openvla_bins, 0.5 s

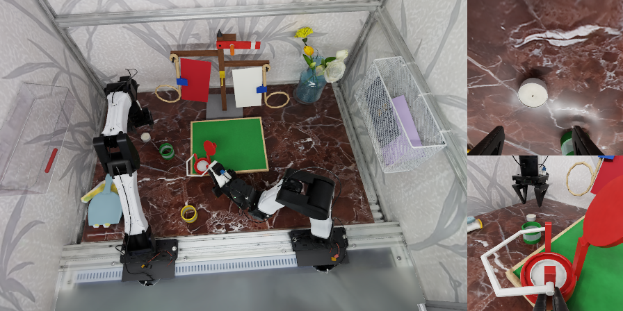R -87 58 955, -70 -54 47, 70 -64 31, 8. L -378 -112 1083, 0 43 90, 94 -31 14, 64. Camera 987, -1 -45 -89

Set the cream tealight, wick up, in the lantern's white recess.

128 128 128 128 128 128 0 123 126 137 128 128 129 175
